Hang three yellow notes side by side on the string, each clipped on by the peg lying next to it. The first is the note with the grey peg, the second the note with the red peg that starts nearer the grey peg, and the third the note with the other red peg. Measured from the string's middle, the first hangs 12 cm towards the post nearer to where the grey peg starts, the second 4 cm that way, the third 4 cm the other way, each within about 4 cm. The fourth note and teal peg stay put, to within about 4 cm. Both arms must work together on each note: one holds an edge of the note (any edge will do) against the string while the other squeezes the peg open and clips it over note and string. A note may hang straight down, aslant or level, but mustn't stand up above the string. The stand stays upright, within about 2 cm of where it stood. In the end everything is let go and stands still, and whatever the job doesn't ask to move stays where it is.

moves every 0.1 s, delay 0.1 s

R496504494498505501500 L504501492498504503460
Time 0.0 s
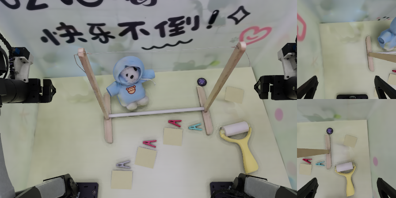C565 R593643328498588548600500503093 L417645325501590545600498501093

R491508488496509502500 L508502485497509506460
R480515477494513503500 L516504473496516510460
R470518468493515504500 L522504464495522513478
R459523460494515505500 L527503459496529515486
R455526456494516506500 L529504459496533516500
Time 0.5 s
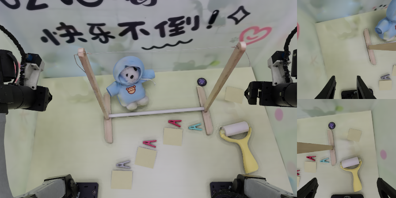C565 R582649320499591542600504495093 L425646317501591542598508481033

R452532455493513507500 L529508463496534515500
R453533458493512507500 L528510467496535515500
R454540464491507502500 L525511473496533514500
R453544471489503498500 L525512478496533514500
R449548482487499492500 L527516484495531515500
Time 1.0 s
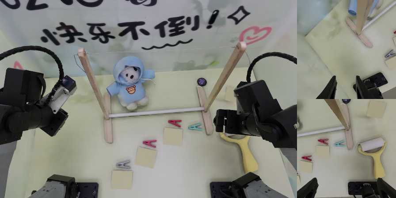C565 R559664302494595530600507496093 L439648306506592538576521439033

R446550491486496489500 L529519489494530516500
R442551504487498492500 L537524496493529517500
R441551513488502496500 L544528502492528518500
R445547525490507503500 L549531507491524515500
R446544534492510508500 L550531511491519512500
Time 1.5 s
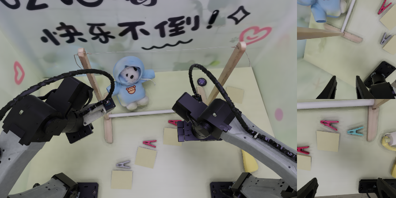C565 R537686303505599508600494502093 L458658303501597525538523410033

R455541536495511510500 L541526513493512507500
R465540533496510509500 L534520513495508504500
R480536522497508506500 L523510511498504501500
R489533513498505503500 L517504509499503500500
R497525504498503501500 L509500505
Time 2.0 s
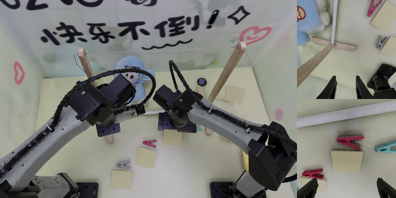C565 R524703313498600502600502492093 L470668307495599516526517405033

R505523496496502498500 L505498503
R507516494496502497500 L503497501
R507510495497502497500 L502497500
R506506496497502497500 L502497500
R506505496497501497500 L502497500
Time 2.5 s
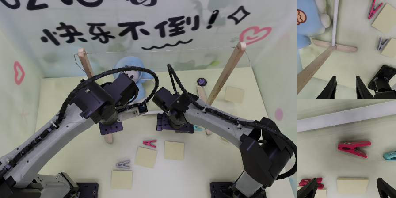C565 R524708313498600502600502492093 L471668308495599516526517405033

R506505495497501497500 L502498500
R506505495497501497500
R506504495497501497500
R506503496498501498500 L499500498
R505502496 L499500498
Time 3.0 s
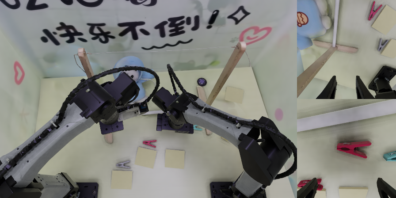C565 R525709313500600500600500491093 L472668309496599517526517405033

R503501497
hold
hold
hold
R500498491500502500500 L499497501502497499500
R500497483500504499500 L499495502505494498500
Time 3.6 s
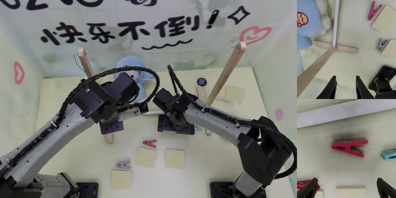C565 R526709312501600499599499490093 L472668309496599517526517405033

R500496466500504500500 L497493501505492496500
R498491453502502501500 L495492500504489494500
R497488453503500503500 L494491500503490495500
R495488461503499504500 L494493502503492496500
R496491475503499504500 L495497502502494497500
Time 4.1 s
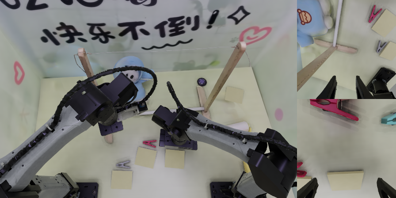C565 R528709295503600497599497490093 L471666308498598519531518407033

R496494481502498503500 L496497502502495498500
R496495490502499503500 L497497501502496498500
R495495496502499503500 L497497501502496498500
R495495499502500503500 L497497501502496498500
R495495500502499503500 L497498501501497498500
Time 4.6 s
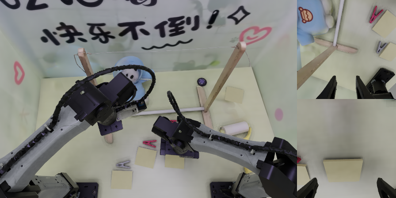C565 R528709290503600498599496490093 L471665308499598519534519408033

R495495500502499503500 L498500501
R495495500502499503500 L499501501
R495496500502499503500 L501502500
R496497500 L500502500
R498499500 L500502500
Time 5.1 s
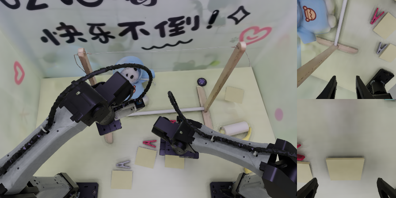C565 R527707290501600499600499491093 L470665308499598520536519409033

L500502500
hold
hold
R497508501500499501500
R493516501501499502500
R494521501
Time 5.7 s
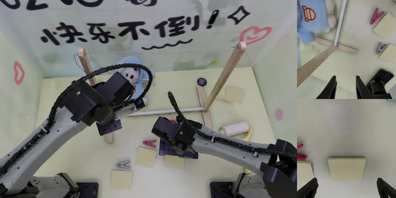C565 R527709290500600500600500491093 L470665308500598520536519409033

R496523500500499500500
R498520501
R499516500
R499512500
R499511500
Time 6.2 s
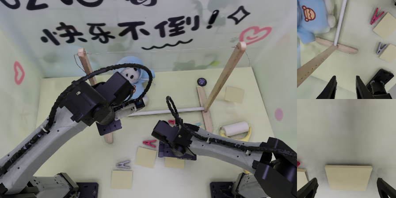C565 R526714290498600501600502492093 L470665308500598520536519409033

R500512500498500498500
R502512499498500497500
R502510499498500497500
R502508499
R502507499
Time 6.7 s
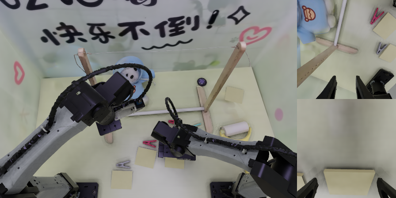C565 R526716290499600501600501492093 L470665308500598520536519409033

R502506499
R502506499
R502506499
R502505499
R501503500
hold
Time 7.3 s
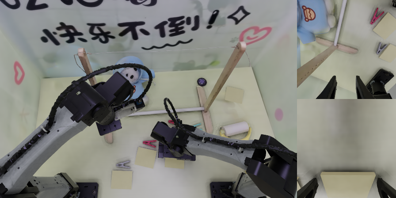C565 R526717290501600499600499492093 L470665308500598520536519409033

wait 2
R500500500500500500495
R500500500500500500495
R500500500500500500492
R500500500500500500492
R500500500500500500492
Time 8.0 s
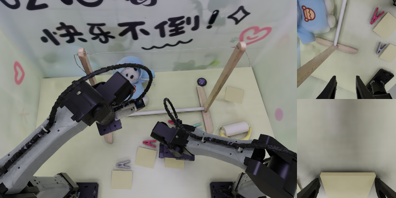C565 R526717290501600499600499492083 L470665308499598520536519409033

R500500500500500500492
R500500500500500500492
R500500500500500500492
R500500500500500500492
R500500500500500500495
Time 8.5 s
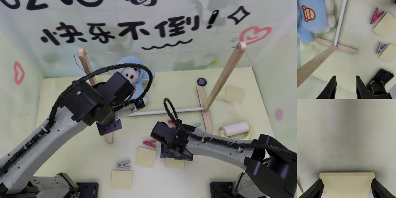C565 R526717290501600499600499492075 L470665308499598520536519409033

R500500500500500500495
R505491497498500498506
R510483493497500495500
R512466494497498496500
R511450497498497498500
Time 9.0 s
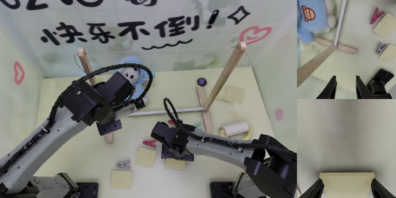C565 R528716289505600497600495492075 L470665308499598520536519409033

R517437504502497505500 L507502501501504501500
R526432507504496509500 L515505503502508502500
R541435511507498510500 L531511503501515503500
R546438512510499510500 L545516503500521503500
R550445514513501508500 L559521506498523501500
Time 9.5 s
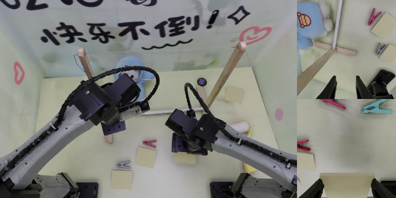C565 R537692293492600505599509491075 L477670308498599517525517405033

R551448517516503506500 L567521509496523498500
R553452522518505502500 L570522513497521496500
R555454526520506499500 L570524514497520495500
R555458533519506495500 L569527513498520495500
R555461537517506491500 L568529513499520495500
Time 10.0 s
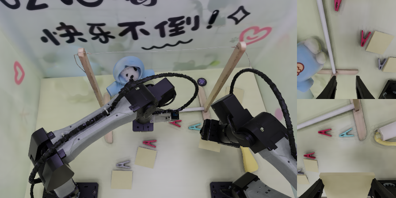C565 R558675302488596526596518480075 L501683313499599510499510401033

R549466539514505490500 L566532513496518493500
R544470538512505490500 L564534513493516491500
R536475532509503491500 L555534516491512489500
R530478528508502492500 L547534517491509488500
R521481522507502494500 L532529515493505490500
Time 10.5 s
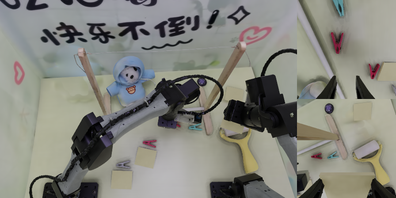C565 R575666315500593536595511471075 L522701319507600501482502402033

R516483518507502496500 L522525515496503492500
R510486513507501497500 L513518507497502495500
R507487510506500498500 L509513502498501497500
R504488508506500498500 L506506499499501497500
R504488508506500499500 L505503498
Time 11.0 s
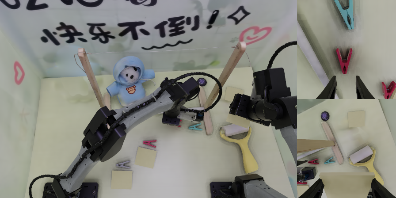C565 R578665318503593536595509470075 L526709323511599497481499402033

R504488507506500499500 L503503497
R503488507506500499500 L503500498
R502490507506500499500 L503500498
R502492505504500499500 L502499497
R501495502 L502500497
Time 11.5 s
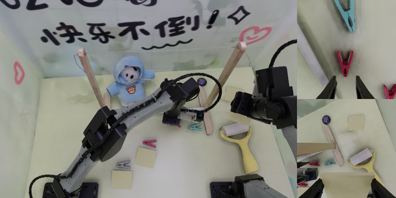C565 R579663320503592540595509470075 L526710323512599497480499402033

R501496500 L501500498
hold
hold
hold
hold
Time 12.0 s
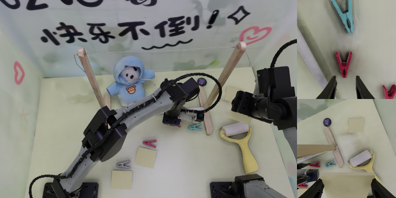C565 R579662320504591541595509470075 L526710322512599496480499402033

hold
L498501502
L497502505
L497505506
L498508508
L498513506
L499518503
L499520501
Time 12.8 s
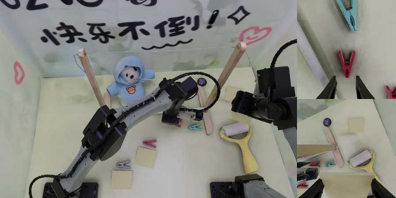C565 R579662320504591541595509470075 L526712324513599497480499402033

L499518501
L500515502
L500513502
L500512502
L499512501
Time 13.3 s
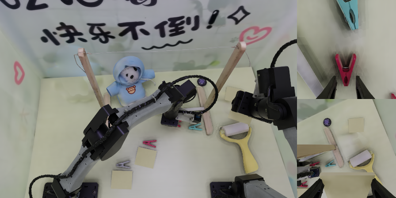C565 R579662320504591541595509470075 L525716324513599496480499402033

L499510501
L499508501
L500506502
L499506501
L499506501
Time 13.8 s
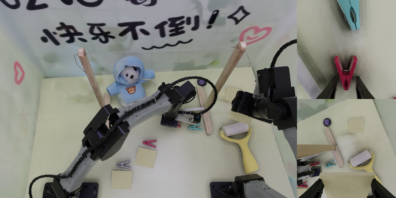C565 R579662320504591541595509470075 L525717324513599497480499402033

L499506501
L499505501
L498504501
L499504501
L499504501
L499504501
L499504501
L499503501
L499504501
L499503501
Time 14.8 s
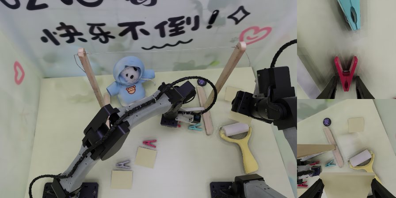C565 R579662320504591541595509470075 L525718324513599496480499402033

L499503501
L499503501
L499503501500499501495
L499503501500499501495
L499503500500500501492
L498503499500500501492
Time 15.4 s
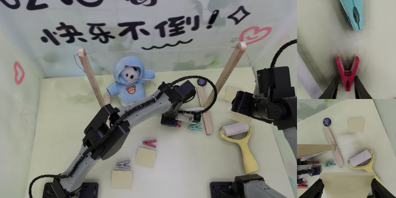C565 R579662320504591541595509470075 L526718324513599496480499402026

L498503498499500502492
L498503496499500502492
L498503496499500502492
L498503495499500502492
L498503496499500502493
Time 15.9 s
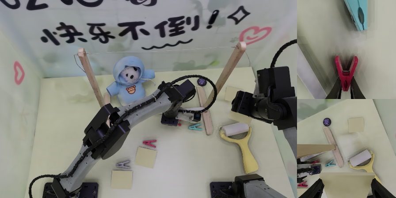C565 R579662320504591541595509470075 L526718325514599497480500402016

L498503496499500501495
L498503497499500501495
L498498496499500501506
L497494494
L495492489
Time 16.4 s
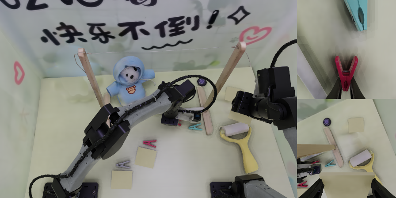C565 R579662320504591541595509470075 L526718325514599497480500402015

L492490485500499500500
L486490477
L482490469
L481492466
L483494467
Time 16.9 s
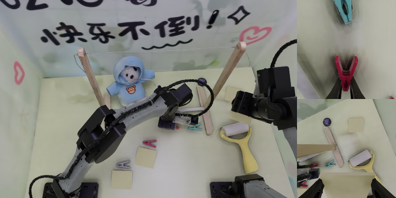C565 R579662320504591541595509470075 L522718319515599498481501402015

L485496473
L487498477499500502500
L489499482
L489500483497500504500
L489500483496500504500
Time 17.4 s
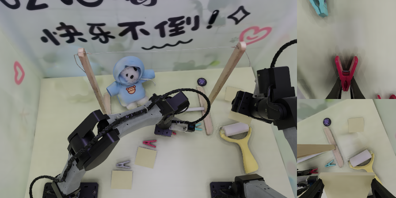C565 R579662320504591541595509470075 L520718315516599500481503402015

L489500483496500504500
L489500483496500504500
L489500483496500504500
L489500483496500505500
L489500483496500505500
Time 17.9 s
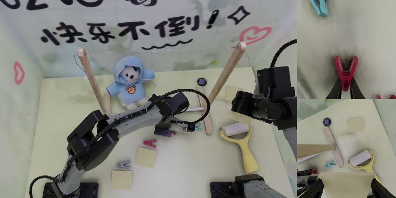C565 R579662320504591541595509470075 L520718315516599501481504402015

L489500483496501505500
L489500483496501505500
L489500483496501505500
L489500483496501505500
L489500483496501505500
L489500483496501505500
L489500483496501505500
L489495483496501505500
L489490483495501505500
L488490481495501505500
L488490479496500504500
L490492481497500503500
L490493481497500502500
L491495484497500502500
L492497485497500502500
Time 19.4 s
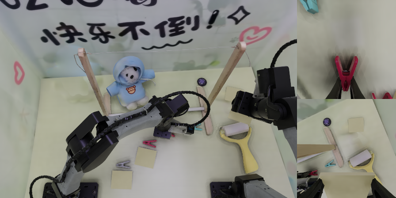C565 R579662320504591541595509470075 L519718313515599500481503402015

L492498486497500502500
L492499486497500503500
L492499486496500503500
L492499486496500503500
L492499486496500503500
L492499486496500503500
L492499486496500503500
L492499486496500503500
L493499486496500503500
L492499486496500503500
L492499486496500503500
L493499486496500503500
L492499486496500503500
L492499486496500503500
L492499486496500503500
L496500493498500501528
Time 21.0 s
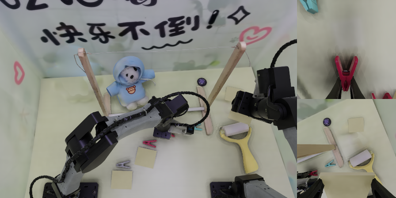C565 R579662320504591541595509470075 L519718313515599500481503402015

L500500500500500500528
L500499499499500500517
L498499496
L499494495498500502500
L500488495498500503500
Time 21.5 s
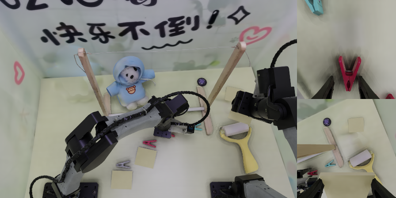C565 R579662320504591541595509470075 L519717314516599501481504402042

L503481494499500507500
L507474493500501510500
L512469492502501514500
L515464493503500515500
L512464495504499515500
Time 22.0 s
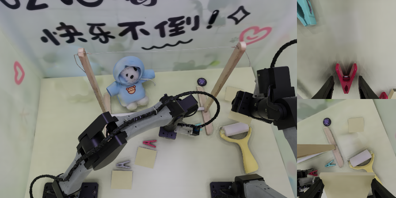C565 R579662320504591541595509470075 L524716312502600499478500403042

L505468496504498516500
L497473496503498514500
L494476496502498511500
L491476496502498507500
L493476498502498503500
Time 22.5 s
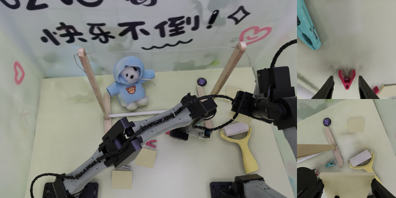C565 R579662320504591541595509470075 L527714311485599500478496403042

L496475499503498500500
L500476501503498498500
L503477502503499497500
L504478502503499496500
L503482501503500496500
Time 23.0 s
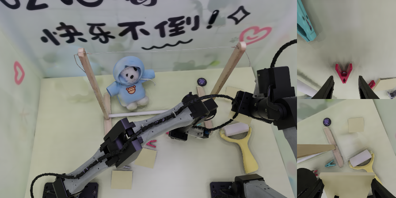C565 R579662320504591541595509470075 L526711311483599500479496402042

L502486500502500497500
L502487500502500497500
L501492500
L500497500
L499502500
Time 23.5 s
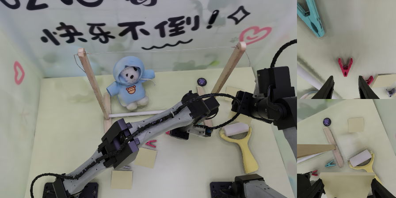C565 R579662320504591541595509470075 L527707311486599502479499402042

L499504500
L500503500
hold
L502501501
L502501501
